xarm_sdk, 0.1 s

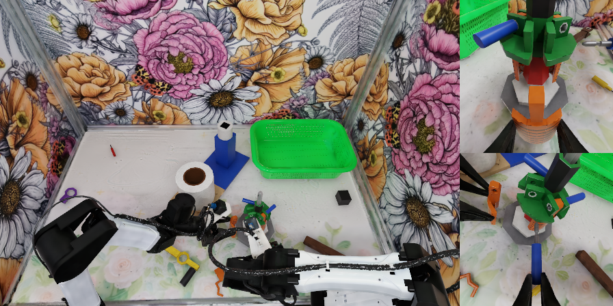R 147 -151 135, 70 -6 -71, 22 -93 30, 10. L 242 -59 72, 17 -90 -40, -98 -21 5, 43. Camera -145 -50 876, 65 -1 -76, -2 -100 0
right.set_servo_cartesian([146.8, -150.8, 134.6, 157.0, -39.7, 28.4])
right.set_gripper_position(91)
left.set_servo_cartesian([242.4, -59.2, 71.5, 172.6, -66.0, -71.3])
left.set_gripper_position(397)

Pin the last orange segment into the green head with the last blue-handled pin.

right.set_servo_cartesian([152.8, -140.2, 142.4, 159.7, -42.5, 27.2])
right.set_gripper_position(0)
left.set_servo_cartesian([248.1, -72.9, 91.5, 180.3, -70.5, -79.3])
left.set_gripper_position(0)
